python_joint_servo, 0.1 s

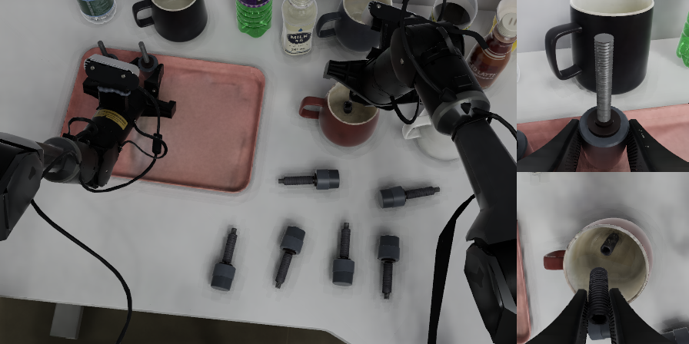R joints 18 118 -99 5 60 22, 444 -122 139, 22 19 -96, -7 -98 -21, 13. L joints -11 127 -52 0 -50 0, 501 209 39, 91 -18 -37, -19 -98 0, 32. Camera 21 -26 950, 34 4 -94, 12 -99 0
right.servo_j([0.321, 2.065, -1.734, 0.088, 1.049, 0.392])
right.gripper.move(0.013)
left.servo_j([-0.184, 2.215, -0.912, -0.007, -0.879, 0.002])
left.gripper.move(0.032)

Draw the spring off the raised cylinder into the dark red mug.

right.servo_j([0.322, 2.069, -1.730, 0.085, 1.040, 0.392])
right.gripper.move(0.000)
left.servo_j([-0.187, 2.219, -0.914, -0.008, -0.879, 0.003])
left.gripper.move(0.018)
